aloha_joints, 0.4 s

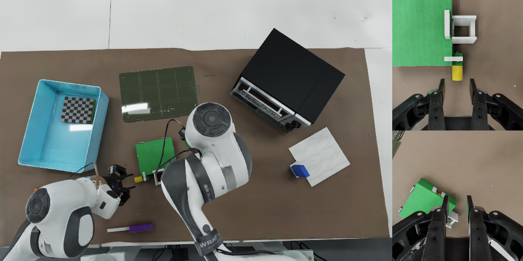R joints -101 -29 127 -91 29 105 63, 502 12 158, -9 9 -99, -66 -75 -1, 27. L joints -22 -21 2 -156 -27 142 82, 388 251 69, 6 -30 -95, -98 -19 0, 40. Camera 458 19 877, 14 -1 -99, -1 -100 1
[-0.384, -0.360, 0.029, -2.726, -0.463, 2.484, 1.440, 0.46, -1.767, -0.506, 2.219, -1.597, 0.512, 1.837, 1.101, 0.31]

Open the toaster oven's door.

[-0.385, -0.366, 0.029, -2.731, -0.463, 2.486, 1.438, 0.45, -1.830, -0.555, 2.226, -1.461, 0.335, 1.720, 0.757, 0.35]
